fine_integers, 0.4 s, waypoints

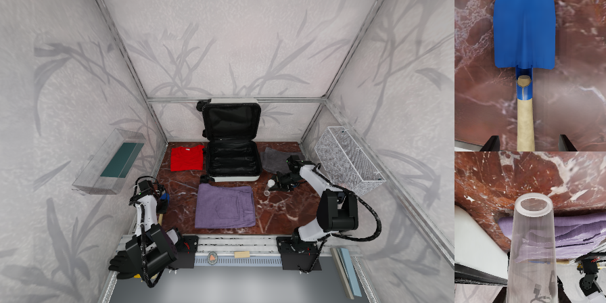R 266 -190 130, -1 66 -75, -100 1 2, 34. L 151 423 76, 10 16 -98, 9 -98 -15, 44. Camera -113 46 892, 64 1 -77, 1 -100 -1
26630,-19002,12959,-17943,18174,6973,3427,15128,42330,7554,-29765,-1190,-1548,4375

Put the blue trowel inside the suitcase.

27250,-18815,14414,-18698,17572,6228,2408,15019,42780,6354,-29940,-1142,-1560,4296
